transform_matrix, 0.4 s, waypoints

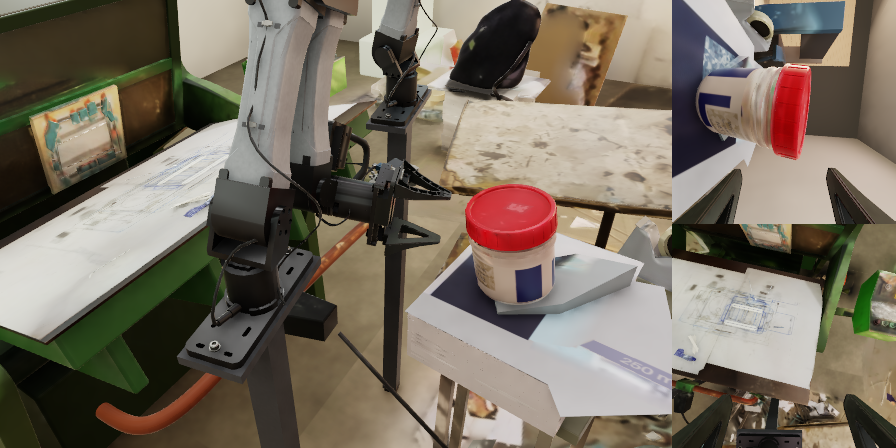R 279 -352 416, 48 0 -88, 2 -100 1, 92. L -170 99 139, -98 -13 -11, -11 -2 99, 72. Camera -283 706 559, 33 -75 -58, -93 -37 -4
right matrix: 0.879 0.023 0.476 0.279 0.027 -1.000 -0.002 -0.352 0.476 0.014 -0.879 0.416; gripper: 0.092
left matrix: 0.133 -0.111 -0.985 -0.170 -0.991 -0.024 -0.131 0.099 -0.009 0.994 -0.113 0.139; gripper: 0.072

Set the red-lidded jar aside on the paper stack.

left matrix: 0.121 -0.130 -0.984 -0.191 -0.993 -0.015 -0.120 0.081 0.001 0.991 -0.131 0.133; gripper: 0.062
